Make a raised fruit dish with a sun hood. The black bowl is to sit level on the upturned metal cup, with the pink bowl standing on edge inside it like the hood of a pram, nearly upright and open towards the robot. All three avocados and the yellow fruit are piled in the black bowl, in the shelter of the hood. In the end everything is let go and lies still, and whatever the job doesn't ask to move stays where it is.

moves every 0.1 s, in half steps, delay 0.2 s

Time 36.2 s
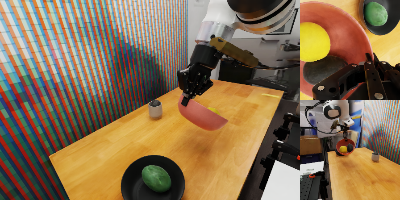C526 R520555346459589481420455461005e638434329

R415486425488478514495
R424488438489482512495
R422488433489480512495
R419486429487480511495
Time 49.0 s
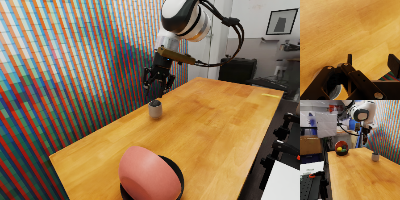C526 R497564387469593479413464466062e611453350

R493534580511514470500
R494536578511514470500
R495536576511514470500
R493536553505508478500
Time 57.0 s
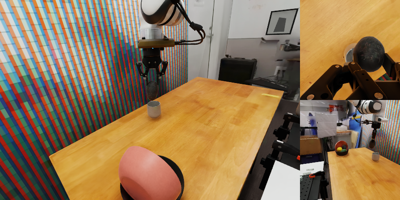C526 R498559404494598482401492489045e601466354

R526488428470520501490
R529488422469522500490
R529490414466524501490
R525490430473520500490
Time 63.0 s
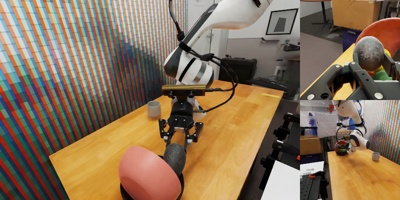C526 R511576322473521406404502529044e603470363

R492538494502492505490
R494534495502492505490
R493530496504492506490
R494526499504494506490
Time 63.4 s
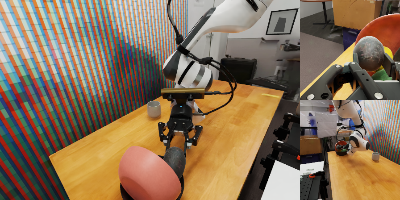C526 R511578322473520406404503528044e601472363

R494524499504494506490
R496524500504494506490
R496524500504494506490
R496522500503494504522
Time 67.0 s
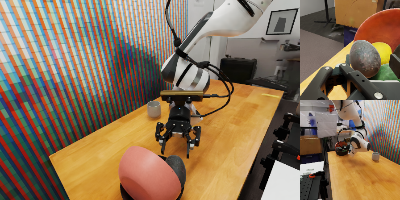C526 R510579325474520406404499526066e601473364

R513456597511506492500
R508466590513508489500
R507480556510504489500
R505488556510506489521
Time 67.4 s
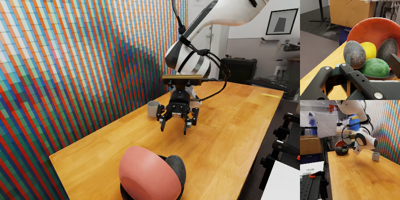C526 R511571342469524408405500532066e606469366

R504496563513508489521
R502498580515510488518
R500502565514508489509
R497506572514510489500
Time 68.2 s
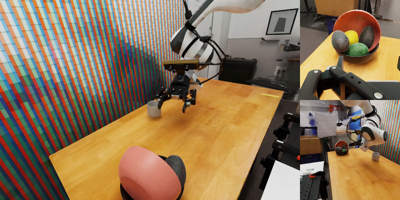C526 R511567363459535416410503544087e611464367

R488522581515512488500
R486526594518512487500
R487522574514508489500
R487526579514510489500
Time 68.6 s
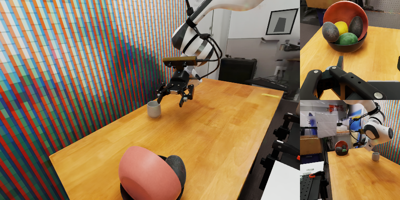C526 R510568374454541421414503551087e612464368

R484532584515510488500
R483538595516512486500
R484536575513508489500
R482542579512510490500
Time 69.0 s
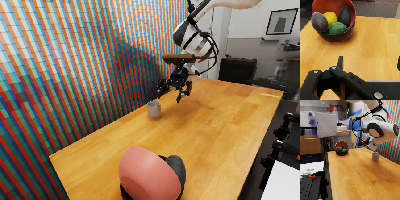C526 R510569385451548427418503558087e612464369

R481548585513510489500
R480554596515512488500
R480548578512508490500
R480550579512510490500
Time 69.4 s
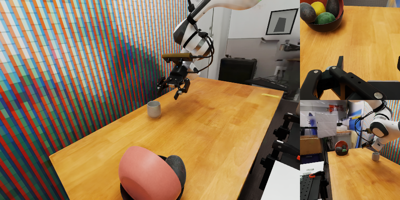C526 R509572397447554434423503564087e612466371

R479554584513510489500
R479556590514512487500
R480550578513508489500
R481550569512506490500
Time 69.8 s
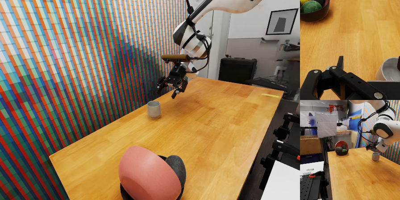C526 R509576408445559441428502569087e611469373

R480548562509506491500
R482546556509506491500
R482544552508504493500
R483540545508504493500
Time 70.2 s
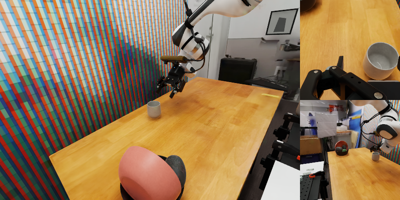C526 R508579416444562446431501573087e610473374

R484538539506502492500
R486536536506502492500
R485534533505500494500
R486534531505500494500
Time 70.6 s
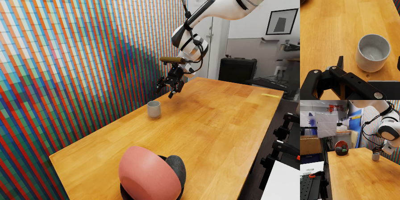C526 R507581420443564448433501575087e609475376

R488534532505502494500
R488532528505500494500
R489530521505500494500
R489528517505498496500
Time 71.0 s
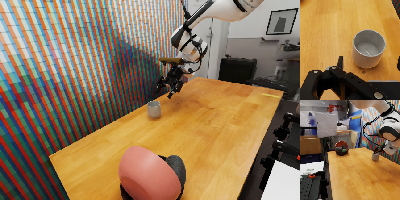C526 R507582423443565450435501576087e609476376

R488526514505498496500
R489526512505498496500
R489526512505498496500
R487520511
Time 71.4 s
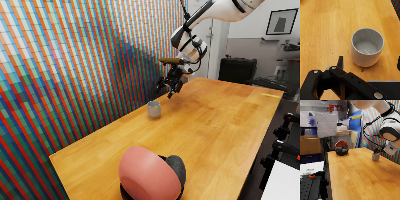C526 R507583423443566450435501576087e608478377

R487512507
R489504503
R495498502
R497496501
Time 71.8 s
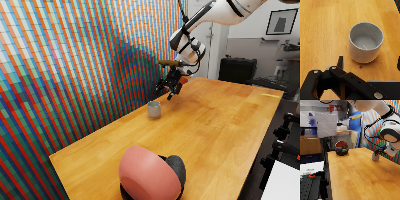C526 R506586425445567451434501575087e608480377

R502496501
R503496499
R504498497
R504498497
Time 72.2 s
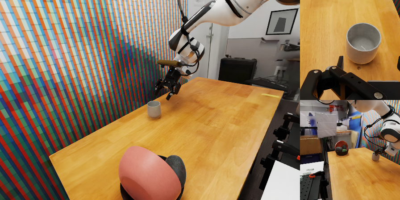C526 R505586425445567451434500575087e607481377

R504498497
R504498497
R504498497
R504498497
R504498497
R489520481
R477538466
R469548459
R465554459
R465550467
R467542476
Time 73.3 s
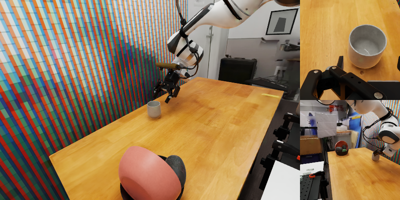C526 R502591420445568451434501575087e606482377

R469532486
R471520494
R471516499
R471514499
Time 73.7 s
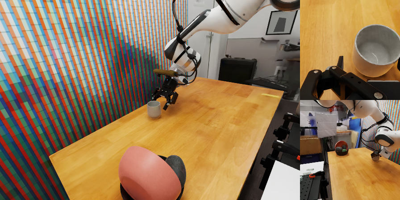C526 R500596416447568450433502574087e604485376

R471516499
R471518496
R471518496
R471518496
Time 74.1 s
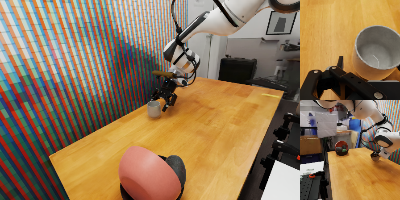C526 R498598415446568450433501574087e603486376

R475514501
R479510502
R479506505
R481504506
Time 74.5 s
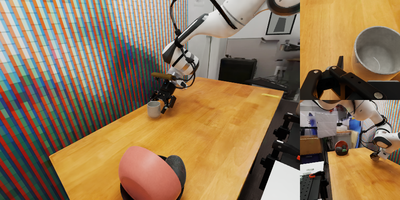C526 R497599413446568450433501574087e602487375

R481504506
R482504504
R485506503
R490506502
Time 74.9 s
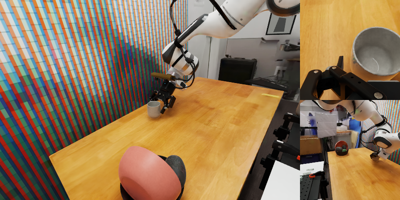C526 R496599414445568451434501575087e602488376

R496504503
hold
R503500504
hold
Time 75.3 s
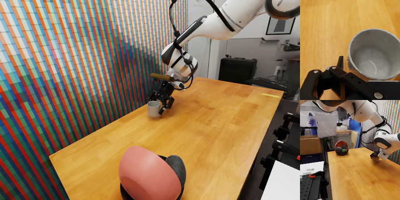C526 R494600414444567451434501575087e601490375

hold
hold
hold
hold
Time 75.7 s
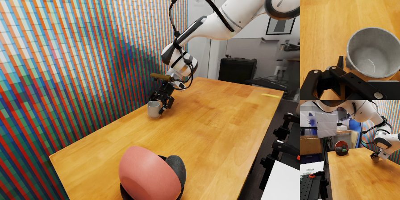C526 R495600414444568451434500575087e601490375

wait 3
R501498498500500500460
R501498498500500500460
R501498498500500500460
R503498499500500500460
R503498499500500500460
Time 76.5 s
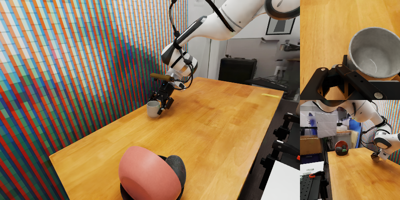C526 R495600414444568451434500575074e601490375

R503498499500500500460
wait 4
R504472497510494494490
R505444498522490489490
R514436494534484482490
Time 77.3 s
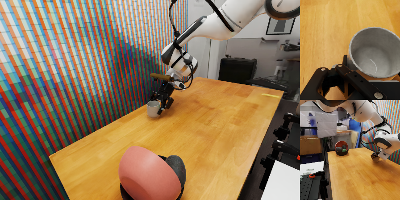C526 R495600415445568452434500575074e601488374

R523434490543482477490
R538450483545484474490
R548468482546484472490
R557482482546486472490
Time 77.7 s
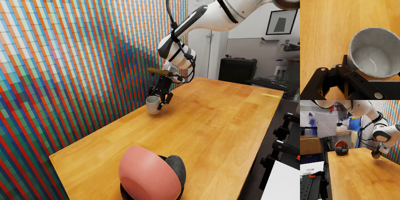C526 R495592415454580461427491568074e599481368

R560490484548486473490
R559494485547486475490
R559494485547484475490
R557494484547484475490
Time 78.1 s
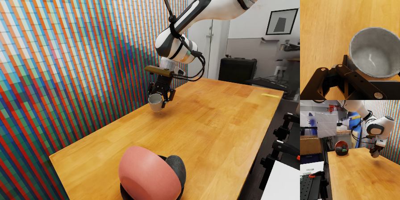C526 R501590413468592478420486558074e598472357

R555494485547484475490
R553496484546484476490
R551498484548484477490
R550500485548482477490
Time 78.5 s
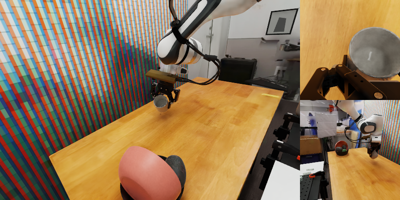C526 R508591411481598498413484547074e597467346

R548502484548482477490
R546504485547482479490
R544504484547482479490
R540508487547480479490
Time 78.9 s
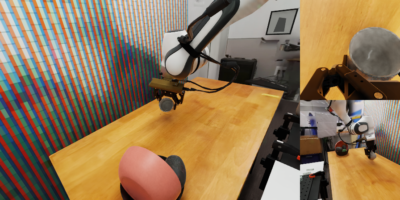C526 R515592410493598520407486535074e596465334

R539514491549480480490
R535520493549480478490
R534526495549480478490
R529528497549478478490
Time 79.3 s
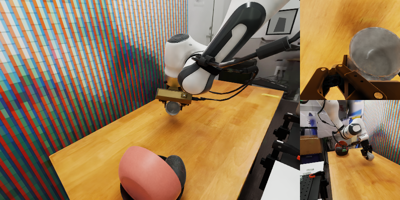C526 R522593407501591541403490523074e594467320

R523528498548478482490
R516524504540482484490
R508524506533484488490
R501522512527486491490
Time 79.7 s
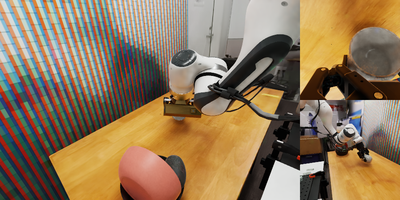C526 R528596405506581559401497514074e592474305

R498522513522488491490
R496520512519490494490
R494514508513492496490
R490510506508492497490
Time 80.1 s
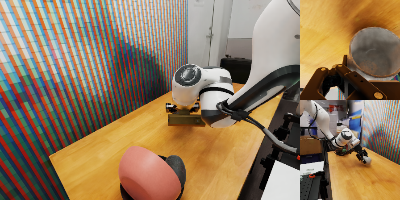C526 R530598405507574567400500510074e591481297

R488506505505494498490
R488506505504494500490
R487506503504494500490
R490508502
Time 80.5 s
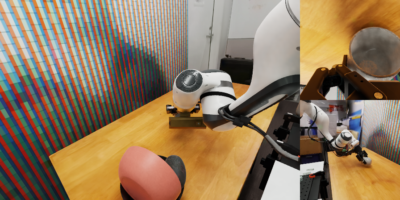C526 R530599406506572569400500509074e591484296

R493508501503498499514
R496506500501500498513
R494504499500500500513
R496504498498500499507
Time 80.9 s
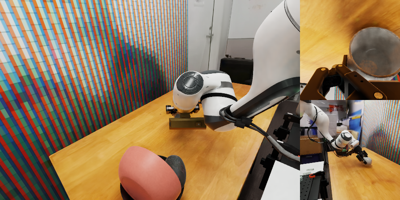C526 R529599406505571570400500507080e591484295

hold
R503504499
R503504499
R503504499
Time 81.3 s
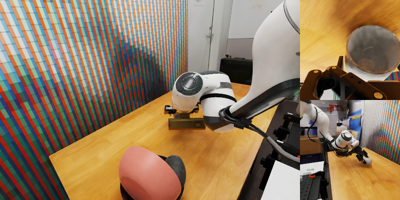C526 R528599406505571570400500506087e590485295

R503504499
hold
hold
R500500496484500501500
R501500494468500501500
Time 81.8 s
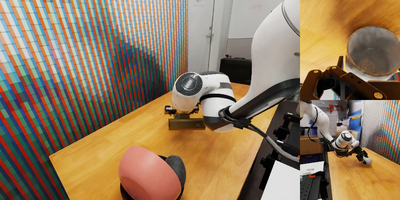C526 R528600407505571570400500507087e590484297

R501498494454500501500
R499490493446500504500
R497482487441500506500
R498482481438500507500
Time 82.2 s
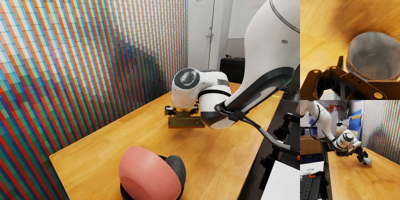C526 R529602407506580560400501507087e590478308

R498484474438498507500
R499488470441498506500
R500492469444496505500
R500498469444496505500
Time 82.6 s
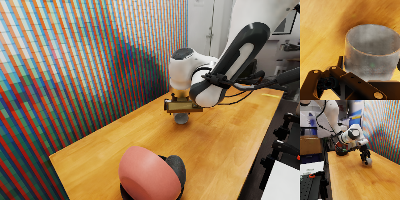C526 R528601408504594534400501508087e594467328

R502502470444496505500
R501506471444496505500
R500508473444496505500
R498508472445498506500
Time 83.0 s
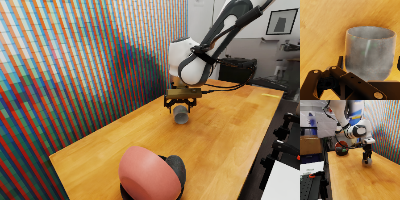C526 R528599406501600508400501508087e600462343

R496510473445498506500
R493514474446498504500
R492522476446496504500
R490528477445498506500
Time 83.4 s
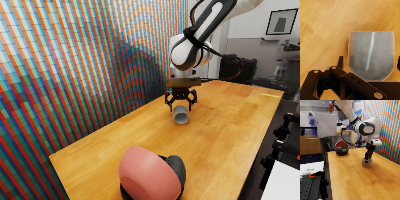C526 R530597405499598481400501508087e603463355

R487530478445498506500
R484532478445498506500
R481530479445498506500
R479530480443498507500
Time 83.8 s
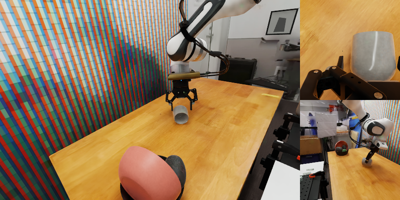C526 R531596404498590456400501507087e605470365

R478530482443500507500
R478530482444500507500
R477532484461500507500
R477532484475498505500
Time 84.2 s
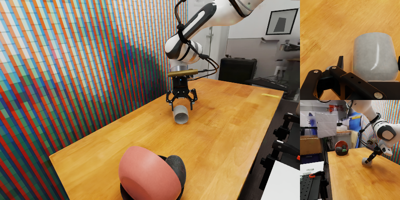C526 R531596403496575434400502507087e605481375

R476528481487498503500
R476522477492498503500
R477518475495498502500
R483518476
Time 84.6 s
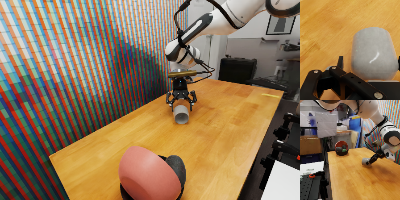C526 R530598404495569428400500507087e606489380

R488520480
R495518488
R500512496
R503504504
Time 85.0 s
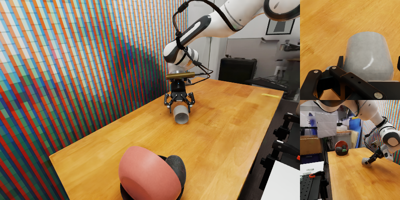C526 R528599400495567426400500506087e605491380

R504498506
R503494504
R502496501
R502498496
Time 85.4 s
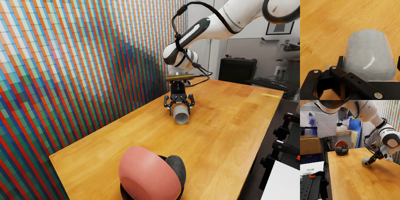C526 R528600401495567426400500507087e604492380

R502498496
R502498496
R504498497
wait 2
R503498499498502499460
R503498499498502499460
R503498499500502500460
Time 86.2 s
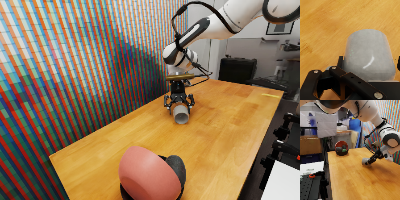C526 R528600401496567426400500506084e604492380

R501498498500500500460
R501498498500500500460
R501498498500500500460
hold
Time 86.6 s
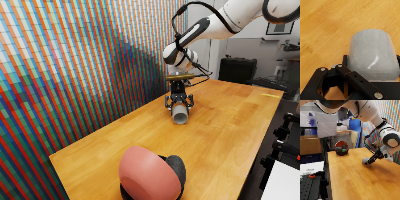C526 R528600401496567426400500506075e604492380

hold
hold
hold
R500472500512500499490
R499446502523500498490
